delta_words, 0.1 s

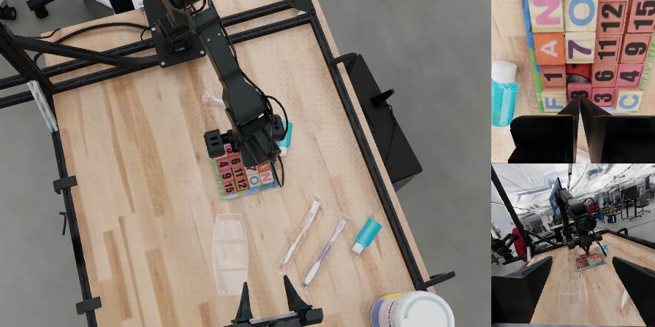R 41 971 51, -18 1 98, 95 28 17, 80. L -3 1136 399, -1 100 1, -96 -1 -27, 0. Camera 1156, 0 96 30, 100 0 0

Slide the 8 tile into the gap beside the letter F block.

L left 3 down 2 away 7 tipaway 1 tipleft 1
